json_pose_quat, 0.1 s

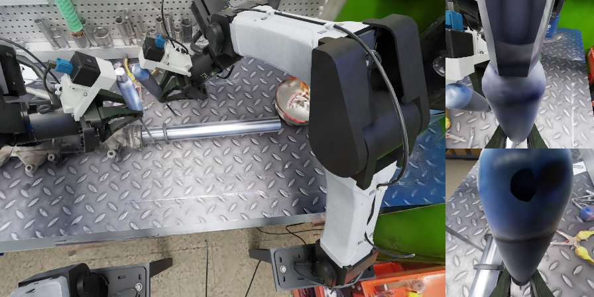R 373 75 107, -14 81 -57, 99 15 -3, 21. L 292 114 181, 31 -86 -40, -94 -34 0, 21. Camera 59 0 552, 37 -8 -93, -10 -99 5
{"right": {"position": [0.373, 0.075, 0.107], "rotation": [0.360, -0.584, -0.665, -0.294], "gripper": 0.021}, "left": {"position": [0.292, 0.114, 0.181], "rotation": [0.316, 0.685, -0.479, 0.449], "gripper": 0.021}}

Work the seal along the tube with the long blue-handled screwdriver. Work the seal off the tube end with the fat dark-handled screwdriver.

{"right": {"position": [0.363, 0.095, 0.129], "rotation": [0.407, -0.548, -0.656, -0.321], "gripper": 0.000}, "left": {"position": [0.284, 0.113, 0.177], "rotation": [0.315, 0.681, -0.483, 0.451], "gripper": 0.000}}
